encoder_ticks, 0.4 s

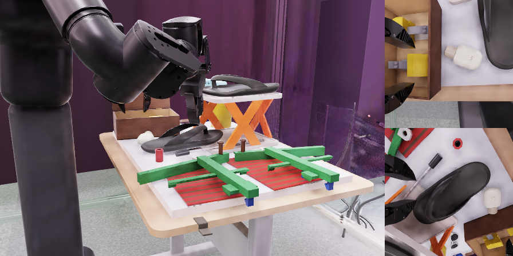R joints -27 -41 48 -121 46 3 76, 390 -47 123, 26 36 -90, 54 72 45, 37. L joints -40 65 -79 -144 -48 72 -91, 269 247 94, 1 9 -100, -99 11 0, 65. Camera 0 -954 336, 37 90 -24, 92 -38 0
1739,1582,2596,666,2573,2083,2907,37,1592,2792,1149,414,1502,2867,1007,65

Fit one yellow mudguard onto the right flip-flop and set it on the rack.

1622,1662,2668,816,2541,1867,2866,36,1591,2792,1148,413,1502,2867,1007,66
